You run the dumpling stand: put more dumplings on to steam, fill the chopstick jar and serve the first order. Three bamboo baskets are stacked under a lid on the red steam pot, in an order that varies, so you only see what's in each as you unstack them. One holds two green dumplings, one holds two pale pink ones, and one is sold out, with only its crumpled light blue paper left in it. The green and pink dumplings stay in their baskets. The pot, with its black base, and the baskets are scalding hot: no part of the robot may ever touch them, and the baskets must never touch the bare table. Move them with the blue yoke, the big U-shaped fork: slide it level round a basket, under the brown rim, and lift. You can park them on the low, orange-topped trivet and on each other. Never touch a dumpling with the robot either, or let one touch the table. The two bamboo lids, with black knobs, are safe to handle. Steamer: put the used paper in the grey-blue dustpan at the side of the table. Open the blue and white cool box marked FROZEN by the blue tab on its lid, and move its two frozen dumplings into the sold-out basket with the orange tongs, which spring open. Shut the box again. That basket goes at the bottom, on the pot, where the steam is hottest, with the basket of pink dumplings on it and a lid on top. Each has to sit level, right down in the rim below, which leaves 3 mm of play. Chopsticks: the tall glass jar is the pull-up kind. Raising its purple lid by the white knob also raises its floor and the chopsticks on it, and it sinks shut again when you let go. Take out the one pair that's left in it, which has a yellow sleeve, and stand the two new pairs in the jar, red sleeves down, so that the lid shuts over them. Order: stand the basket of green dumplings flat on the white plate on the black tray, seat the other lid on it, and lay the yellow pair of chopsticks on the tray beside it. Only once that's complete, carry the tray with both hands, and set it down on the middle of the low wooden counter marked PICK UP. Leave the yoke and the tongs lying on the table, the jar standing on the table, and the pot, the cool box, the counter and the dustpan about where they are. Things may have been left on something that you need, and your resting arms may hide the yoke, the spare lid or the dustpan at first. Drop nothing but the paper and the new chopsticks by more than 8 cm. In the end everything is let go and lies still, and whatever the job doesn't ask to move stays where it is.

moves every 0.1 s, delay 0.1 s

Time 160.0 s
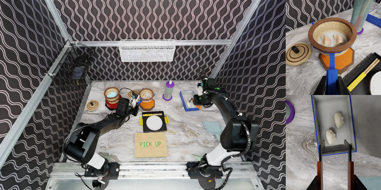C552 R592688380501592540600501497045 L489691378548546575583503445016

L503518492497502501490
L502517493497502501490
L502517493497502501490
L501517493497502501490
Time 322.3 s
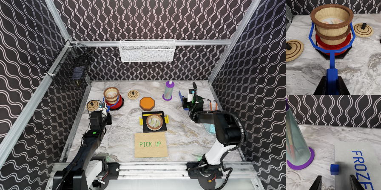C552 R578698400490538592599501511039 L437690360501548588600501499016

L500507474496501500490
L501507472496501500490
L501508478495501501490
L501509480494501501490
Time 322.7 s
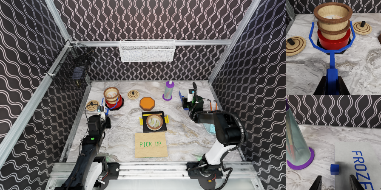C552 R578698400490538592599501511039 L437689354500547588600501499016

L501511482493501501490
L501511481494501500490
L501509482495501500490
L501509486495501500490
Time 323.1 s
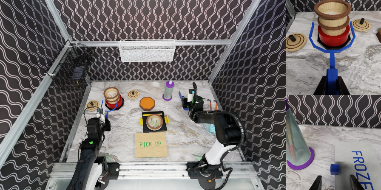C552 R578698400490538592599501511039 L437689349500548588600501499016

L501506493497501500490
L501501500500501500490
hold
hold
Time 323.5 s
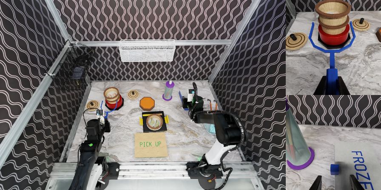C552 R578698400490538592599501511039 L437689348500548588600501499016

hold
hold
hold
hold
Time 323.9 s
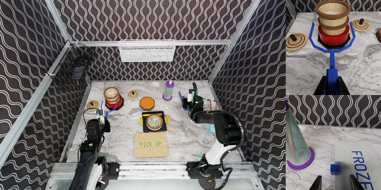C552 R578698400490538592599501511039 L437689348500547588600501499016

hold
hold
hold
L495501490500502501490
L489502480500504500490
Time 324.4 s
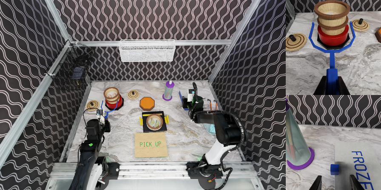C552 R578698400490538592599501511039 L437689348501547588600501498016

L482511472499508500490
L482518469498513500490
L489526471496518499490
L496535478495523498490
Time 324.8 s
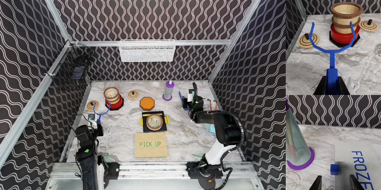C552 R578698400490538592599501511039 L425690341496544590600504503016

L501535487498527498490
L500535493500528498490
L504520498505524500490
L501512501509522503490
